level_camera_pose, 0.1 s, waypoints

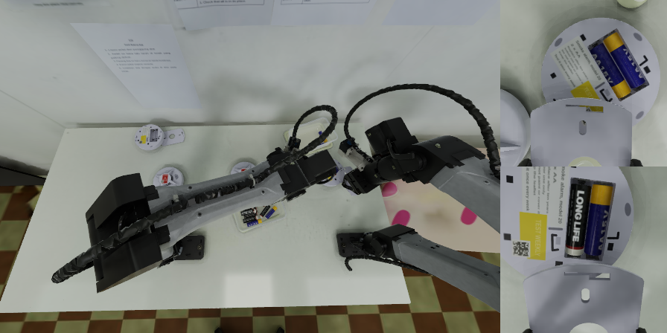R 325 539 149, -3 100 8, 86 -2 50, 59. L 94 534 157, 7 93 36, 95 5 -32, 59. Camera 627, 1 94 34, 100 -1 0
R581635287497600508586498550059 L523633289507593536595505468059

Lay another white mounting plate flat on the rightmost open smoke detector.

R580633287495599509586500550055 L528633289513592537594501465055
